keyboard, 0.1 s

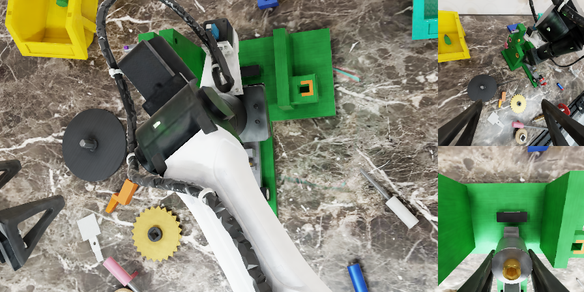R -183 650 101, -2 97 25, 100 1 5, 50. L -395 486 -4, 49 71 51, 85 -28 -44, 94. Camera 692, -31 95 8, 95 32 0

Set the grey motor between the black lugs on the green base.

R> w4 x41
